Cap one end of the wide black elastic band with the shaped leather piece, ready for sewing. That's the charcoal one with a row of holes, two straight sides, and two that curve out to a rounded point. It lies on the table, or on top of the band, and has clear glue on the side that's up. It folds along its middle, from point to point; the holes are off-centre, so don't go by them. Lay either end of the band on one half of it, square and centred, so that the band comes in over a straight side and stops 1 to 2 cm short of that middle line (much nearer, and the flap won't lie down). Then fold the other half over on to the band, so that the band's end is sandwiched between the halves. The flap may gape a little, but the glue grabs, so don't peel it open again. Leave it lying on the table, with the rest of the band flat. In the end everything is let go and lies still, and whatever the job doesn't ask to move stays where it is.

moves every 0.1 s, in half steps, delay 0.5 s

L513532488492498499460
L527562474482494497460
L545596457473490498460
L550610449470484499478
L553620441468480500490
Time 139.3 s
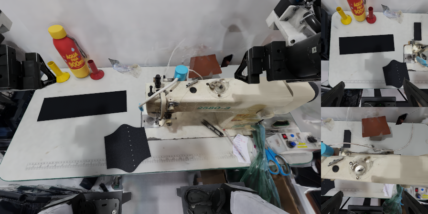C560 R557558308496587549600500508092 L433560299499588548600497509092

L550624442466476500500
L548626443463474501500
L547626445461472500500
L538634457472474500500
L529644469480478501500
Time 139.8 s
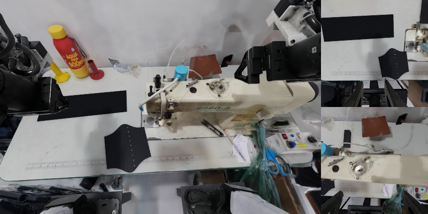C560 R557558308496587549600500508092 L443582291501596527599496511031

L516622474485482501500
L511596478487486499500
L506552490494490500500
L505524491496494500500
L507506498
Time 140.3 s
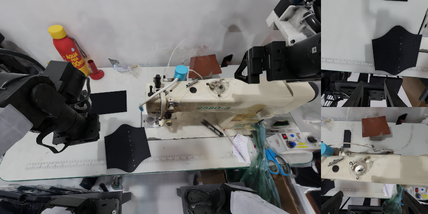C560 R557558308496587549600500508092 L453611281501600504598498522031

L506504502
L504502501
L504502501
hold
hold
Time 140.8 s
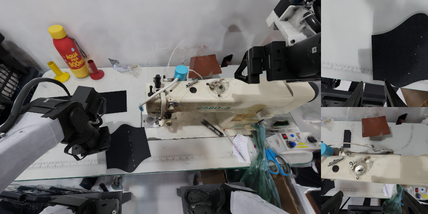C560 R557558308496587549600500508092 L454623278500600498596500528031

hold
hold
hold
L498506499
L497512501
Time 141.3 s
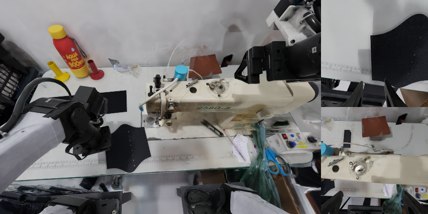C560 R557558308496587549600500508092 L454623279500600499596500528031

L496516500
L495516502
L493516502
L493516502
L492516499
L491516501
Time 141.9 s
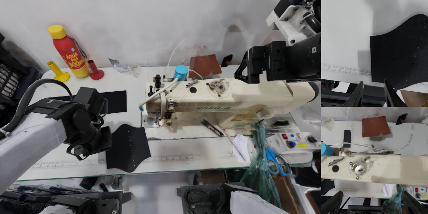C560 R557558308496587549600500508092 L455625279500600499596500529031

L491512501
L491512501
L491514501
L492516499
L492516499
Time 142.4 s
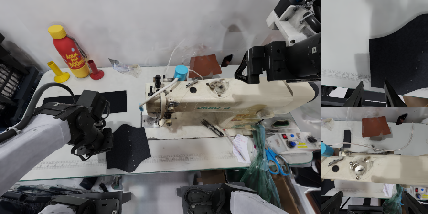C560 R557558308496587549600500508092 L455629279500600499596500528031

L492516499
L492516499
L492514499
L492514499
L493516502
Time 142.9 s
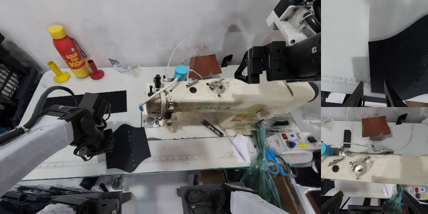C560 R557558308496587549600500508092 L454632279500600499596500528031

L492516499
L492516499
L492516499
L500500500
L500500500500500500500
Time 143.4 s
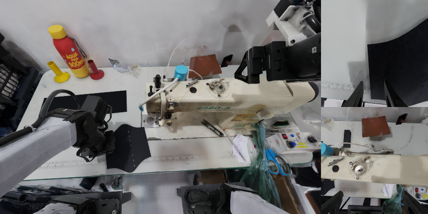C560 R557558308496587549600500508092 L454635279500600499596500528031

L499498502
L497496501
L497494501
L497492501
L497490501
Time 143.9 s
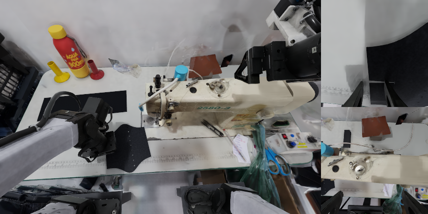C560 R557558308496587549600500508092 L454636279500600499596500528031

L497488503
L498486506
L498486506
L498486506
L498488506
L498486506503500499469
L498484506503500499469
L498486510504500500491
L501488513504500500492
L501488513506500500492
L502488516507500498492
L501488515507500498492
L501490513
L501494509
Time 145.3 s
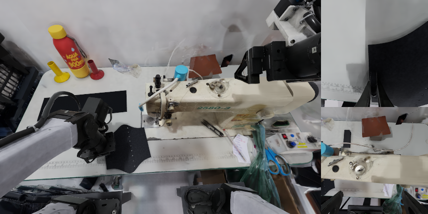C560 R557558308496587549600500508092 L454636278500600497596501528009

L500496504
hold
hold
hold
L479492498500498500492
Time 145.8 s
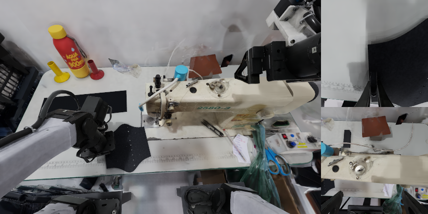C560 R557558308496587549600500508092 L454635279500600499596500528009

L460484497500494500492
L420486495501488498492
L390492491503486499492
L375498486500488500492
L374500483500494500492
L374500483498496499492
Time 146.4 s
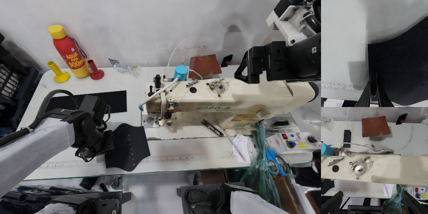C560 R557558308496587549600500508092 L452633279500600500595500530009

L372506482496498499492
L372510482496498499492
L372512482496498499492
L371514484499496497492
L371514484499494497492
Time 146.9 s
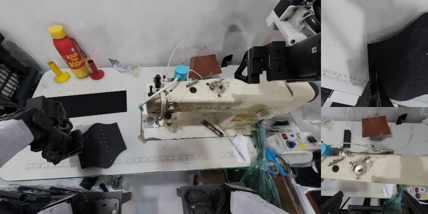C560 R557558308496587549600500508092 L425631277500600502588499548009

L374516483499492497492
L375520484499490497492
L401526485498492495492
L424532485498494495492
L462528492498498495492
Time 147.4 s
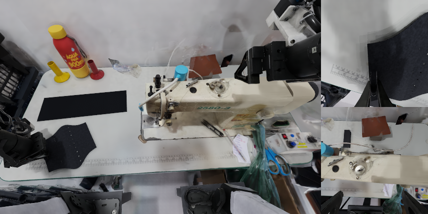C560 R557558308496587549600500508092 L397631274501600501582499558009

L490522494498500495492
L501516496498502495492
L501516496
L501516496
L502516494
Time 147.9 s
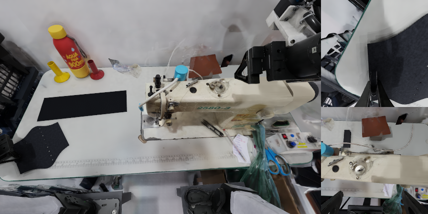C560 R557558308496587549600500508092 L375633272500600501577500564009

L504514495
L501508496
L501504498
hold
hold
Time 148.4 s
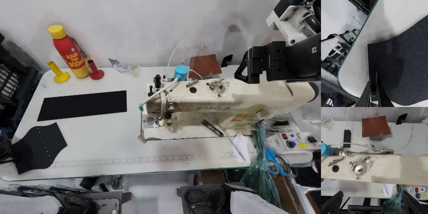C560 R557558308496587549600500508092 L375634272500600501578499563009

hold
hold
L500500500500500500522
L500500500500500500522
L502500501500500500516
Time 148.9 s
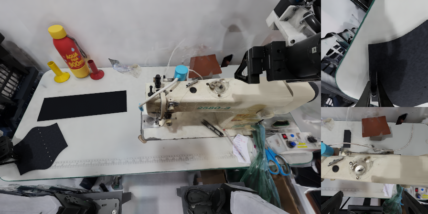C560 R557558308496587549600500508092 L375635272502600500578499563009

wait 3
L501476503
L501454503
L494438532505508504500
L489430562511516511500
L488430607516528515500
L496434642518540514500
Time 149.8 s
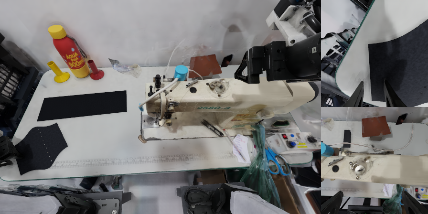C560 R557558308496587549600500508092 L376635271503600500578498563030

L500456659519546512500
L503484662518548509500
L508516656516548504500
L507528657517548505500
L506528633516540504500
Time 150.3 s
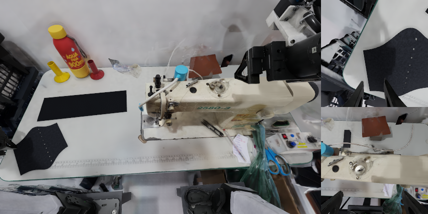C560 R557558308496587549600500508092 L374623284499600504584498554030

L510522607512534502500
L507508565507522503500
L507500537506514502500
L507498520504508501500
L507498516504506501500
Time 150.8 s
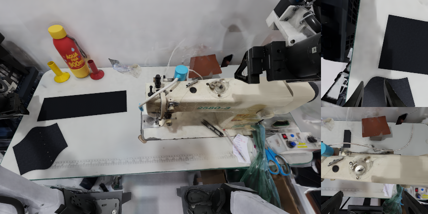C560 R557558308496587549600500508092 L373624315498599516597498526030

L508500514
L508500514
L508500512
L507502509
L503502503
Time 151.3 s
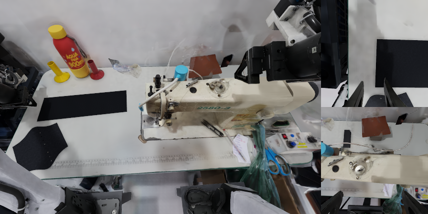C560 R557558308496587549600500508092 L373626321499598519598498518030

hold
hold
hold
L505520504
L508538507
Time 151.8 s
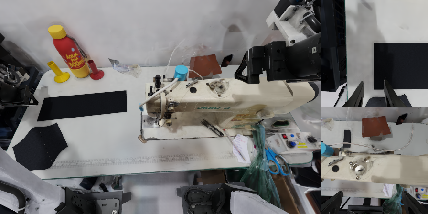C560 R557558308496587549600500508092 L374625323498598520599498516030

L513552501
L519564490492498493500
L516554487492496493500
L511542487493496495500
L511528489495496496500
L511524489495496496500
L511522489495496496500
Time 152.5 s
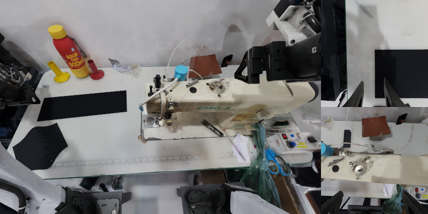C560 R557558308496587549600500508092 L373630326497597522599500515030

L511520487495496496500
L511518487495496496500
L510516487495496496500
L509516488495496496500
L505512491
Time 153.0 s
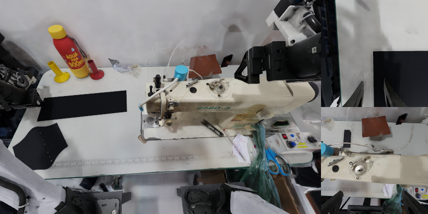C560 R557558308496587549600500508092 L373633326497597522599500515030

L505508493
L504506495
L501502496
hold
hold
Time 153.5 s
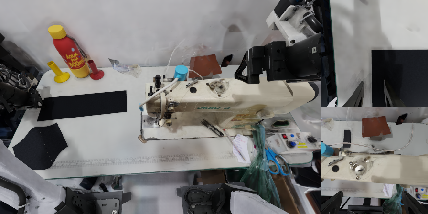C560 R557558308496587549600500508092 L374635325498598521599499516030

L498502499500500500470
L498504499500500500470
L498504499500500500491
L498504499500500500492
L498504499500500500492
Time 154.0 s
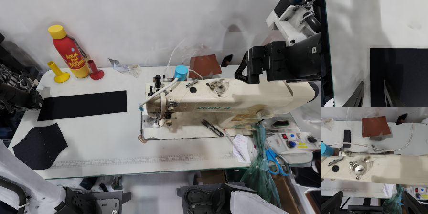C560 R557558308496587549600500508092 L375636324499598520599498517030

L498504499
L499504497
hold
hold
hold
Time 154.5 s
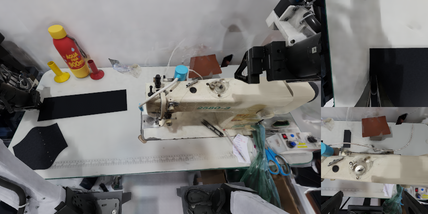C560 R557558308496587549600500508092 L375636325499598520599498517009

hold
L502484501
L504464501498498499492
L507448503
L508432507
L511424504508492507492
L514418497511488511492
L532414461510474513492
L544418436508462512492
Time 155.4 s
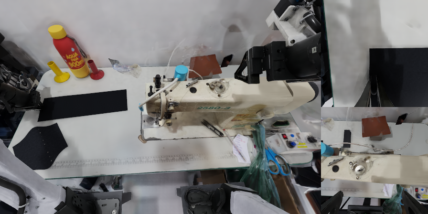C560 R557558308496587549600500508092 L377635322502599517598495517009

L553434413507452509492
L551450408507448509492
L551462402505446508492
L550466399504444506492
L536466418505450508492
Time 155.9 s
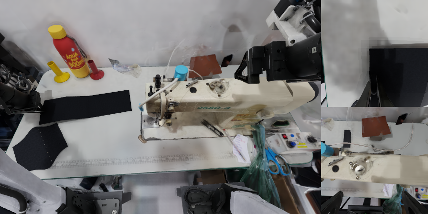C560 R557558308496587549600500508092 L384630315500599516596496527009

L526468439507458509492
L506470468507472509492
L494472487505482508492
L488474498505490508492
L487474499505492508492
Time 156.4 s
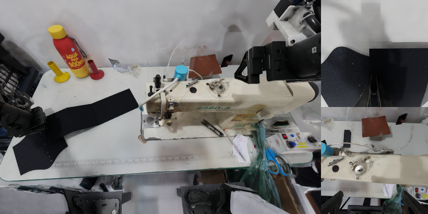C560 R557558308496587549600500508092 L398627295495599514584496555009

L487474499505494508492
L487474499505494508492
L489476500503496508492
L492484499502498505492
L494492500
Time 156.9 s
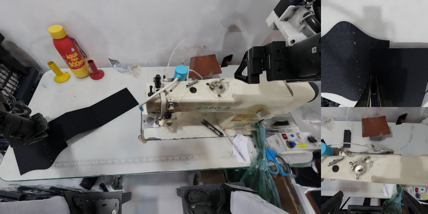C560 R557558308496587549600500508092 L400626291493599514578497563009

L496494500
L497496501
L497496501
L497496503
L497496503
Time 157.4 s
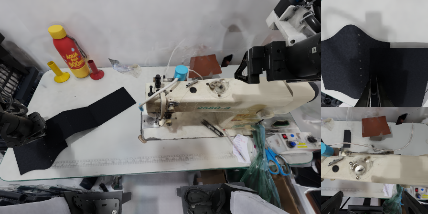C560 R557558308496587549600500508092 L399624291489598516576498564009

L499496504
L499496504
L499496504
L499496504
L499496504
L499496504
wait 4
L493514497
L485526494
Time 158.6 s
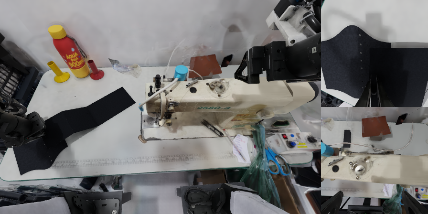C560 R557558308496587549600500508092 L398623291488598516576499565009

L482542491
L490562481495502496492
L504574474491504490492
L512578470490504487492
L514564475491504490492
L517556479491504490492
L520548482491504490492
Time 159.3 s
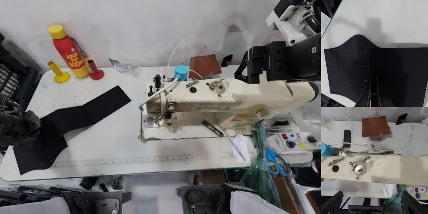C560 R557558308496587549600500508092 L393624293483596521575499566009

L520542482492504488492
L521540480492502488492
L520538482493502491492
L522538483493502491492
L522538483494502489492
